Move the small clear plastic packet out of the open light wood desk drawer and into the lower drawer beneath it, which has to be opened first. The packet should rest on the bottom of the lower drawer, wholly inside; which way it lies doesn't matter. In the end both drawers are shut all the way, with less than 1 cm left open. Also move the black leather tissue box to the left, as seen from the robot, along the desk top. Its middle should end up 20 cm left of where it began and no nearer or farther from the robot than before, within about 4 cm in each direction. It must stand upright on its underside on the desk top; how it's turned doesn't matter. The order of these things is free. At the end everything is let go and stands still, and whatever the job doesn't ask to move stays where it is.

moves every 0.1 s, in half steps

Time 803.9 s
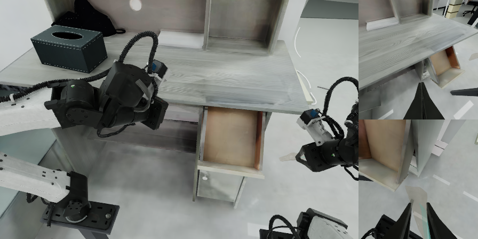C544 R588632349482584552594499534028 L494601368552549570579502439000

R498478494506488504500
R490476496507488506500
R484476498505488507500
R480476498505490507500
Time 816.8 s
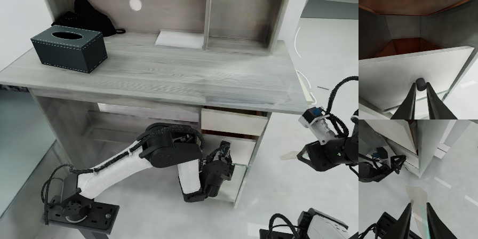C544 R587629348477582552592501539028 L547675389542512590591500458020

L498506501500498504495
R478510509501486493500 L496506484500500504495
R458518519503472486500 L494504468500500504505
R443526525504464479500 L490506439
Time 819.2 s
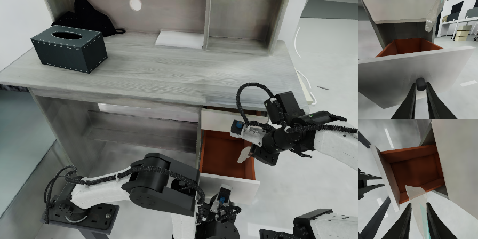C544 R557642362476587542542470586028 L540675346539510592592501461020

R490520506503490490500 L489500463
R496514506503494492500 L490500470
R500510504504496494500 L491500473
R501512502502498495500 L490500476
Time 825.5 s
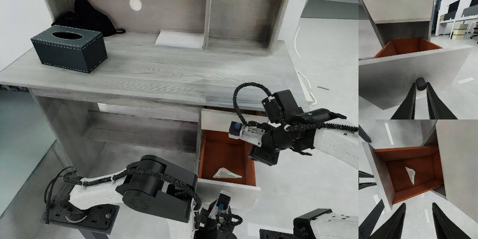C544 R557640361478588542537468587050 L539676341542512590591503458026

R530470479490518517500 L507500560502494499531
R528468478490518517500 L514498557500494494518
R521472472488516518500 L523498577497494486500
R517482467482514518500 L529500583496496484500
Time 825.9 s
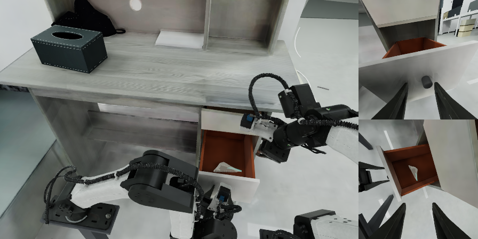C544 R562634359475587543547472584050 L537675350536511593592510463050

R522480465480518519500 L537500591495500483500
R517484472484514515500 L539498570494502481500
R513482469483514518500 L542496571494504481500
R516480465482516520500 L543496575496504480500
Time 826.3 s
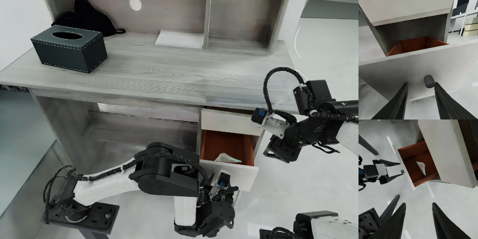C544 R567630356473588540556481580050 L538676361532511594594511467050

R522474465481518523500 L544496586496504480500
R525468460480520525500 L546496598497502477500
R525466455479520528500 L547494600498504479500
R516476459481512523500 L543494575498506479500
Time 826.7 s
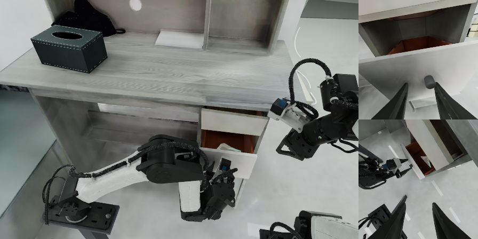C544 R574624353470587539570492571050 L541676375528511595595511471050

R497490467483502518500 L542494567498506479500
R486504476487494512500 L541494563500504478500
R484508483489494509500 L542494567500506478500
R487508490491496506500 L541494570499510481500
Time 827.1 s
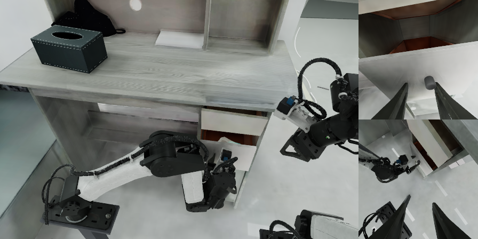C544 R574622350466587537570498571050 L542676384524510596596510475050

R491508493493496505500 L539494564499512481500
R491508495493498505500 L541494559499512481500
R494506496493498505500 L541494553499512481500
R495506498 L540496551498512484500
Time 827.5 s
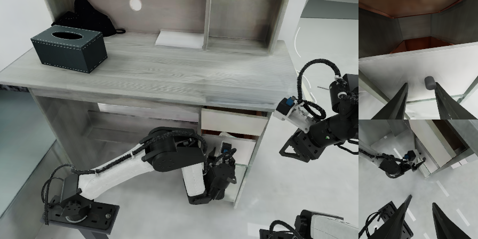C544 R573623350464587534570500571050 L543676390524510597596509475050

R497504497 L536496541498512484500
L538496541498514484500
L532494511497514482500
L527494481499514481500
L523494456499514481500
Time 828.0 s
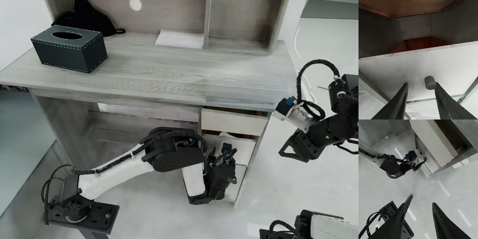C544 R573623350464587534570501572050 L543677390524510597596510475050

L520494449499514481500
L517492441498510479500
L520480444498508475500
L521474450499506470500
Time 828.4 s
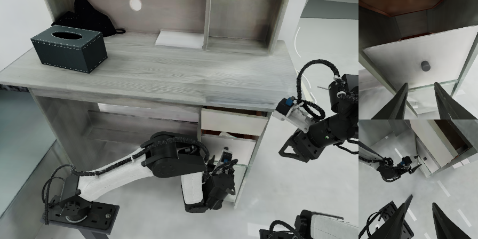C544 R573623350464587534570501572050 L541680382526511596595515472050

L520470459499506470500
L523466467498506468500
L525464471497506467500
L526462474496506465500
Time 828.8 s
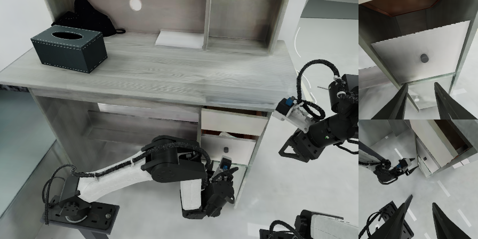C544 R573623350464587534570501572050 L540681377526512596595517472050

L529460475496506465500
L531458475496506465500
L533456476496506465500
L535456479496506465500
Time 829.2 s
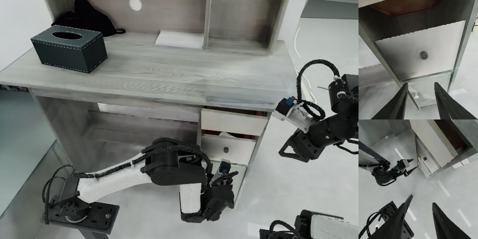C544 R573623350464587534570501572050 L539681374526511596595517472050

L534456484497506467500
L535456490497506467500
L534456493497506467500
L536456492497506467500
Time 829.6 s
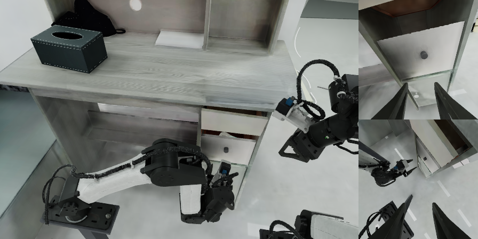C544 R573623350464587534570501572050 L539681374525511596595516473050

L536456492497506467500
L536458492496506469500
L532464494498506473500
L524476497499506481500
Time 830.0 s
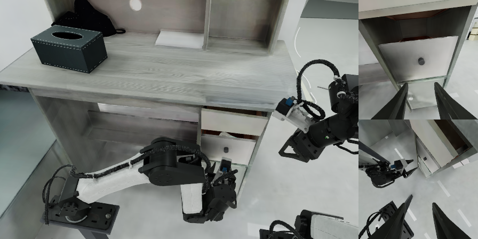C544 R573623350464587534570501572050 L542676373527508596596505473050

L514492498499506492500
L507504497
L504506498
L502506499
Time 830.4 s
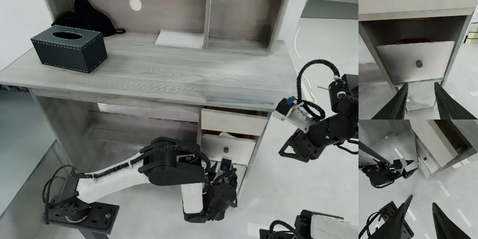C544 R573623349464587534570501572050 L543675373529508595596501471050

L502506499
L500506500
L498506501
L498504501
L498504501
L498504501
L498504501
L498504501
L498504501
L498504501
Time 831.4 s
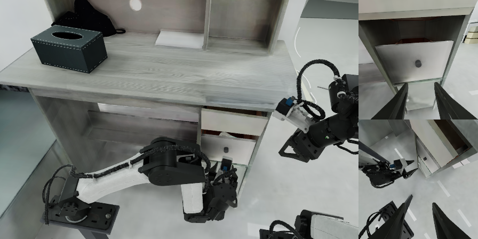C544 R573623349464587534570501572050 L543675373529508595595501470050

L498504501
hold
hold
hold
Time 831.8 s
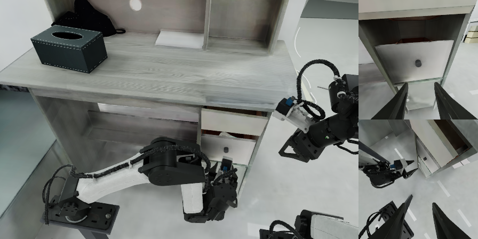C544 R573623349464587534570501572050 L543676373529508595595502470050

hold
hold
hold
hold
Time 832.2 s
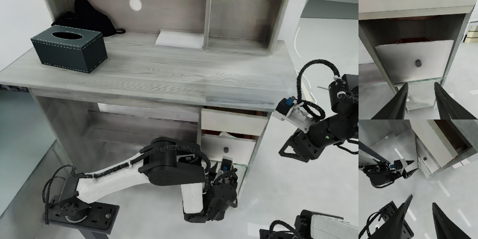C544 R573623349464587534570501572050 L543676373529508595595502470050

hold
hold
hold
hold
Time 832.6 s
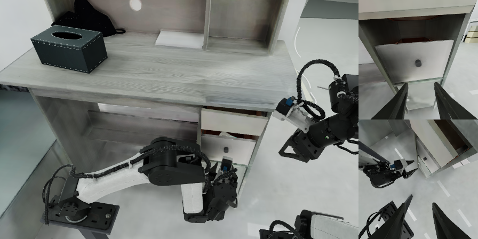C544 R573623349464587534570501572050 L543676373529508595595502470050

done
